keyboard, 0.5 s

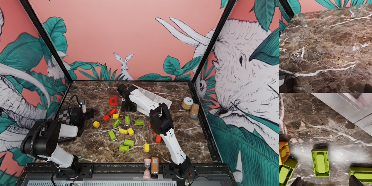R -72 802 482, -10 99 6, 100 9 3, 55. L -397 805 504, -21 42 88, 97 20 14, 91. Camera 887, 1 77 63, 100 -1 0

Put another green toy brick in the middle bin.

R> a9 f13 s12 k1 q2 l1
